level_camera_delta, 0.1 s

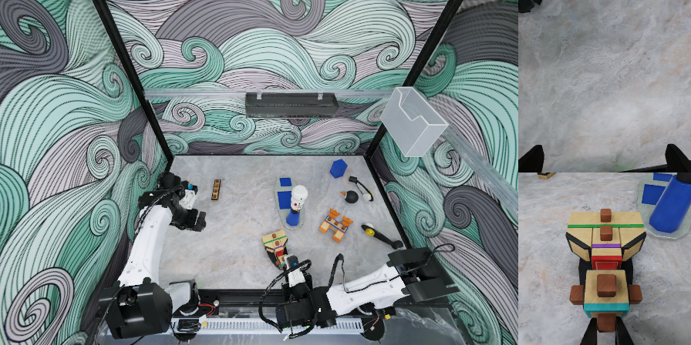R 104 798 234, -29 51 81, 94 1 33, 12. L -247 700 365, 5 97 25, 99 0 -17, 98. Camera 869, 0 75 66, 100 0 0

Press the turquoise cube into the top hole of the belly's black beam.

R500499502501500499488 L500500500500500500501
